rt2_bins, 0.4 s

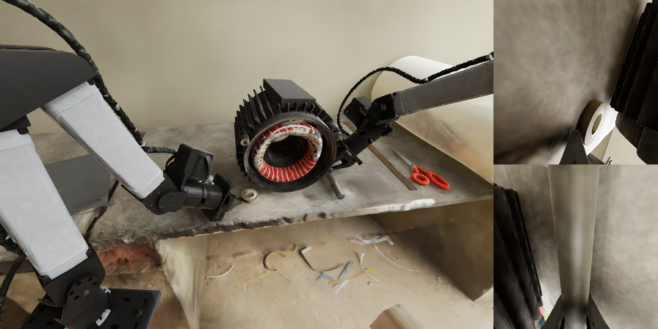R 411 -92 7, -8 68 -73, 7 -73 -68, 20. L 271 166 -1, 50 -61 -62, 40 -47 78, 0. Camera -136 112 417, 80 6 -59, 5 -100 -3

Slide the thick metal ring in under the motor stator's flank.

0 128 127 129 129 128 129 157 140 117 128 126 127 129 255
